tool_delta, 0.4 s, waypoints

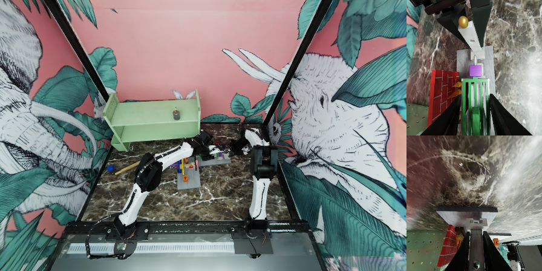R 191 835 527, -42 91 -5, 13 0 -99, 20. L 76 809 507, 50 82 28, 11 26 -96, 47. Camera 891, 2 77 63, 100 -2 0

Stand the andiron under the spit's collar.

R502500511500500502480 L500500500500500500453
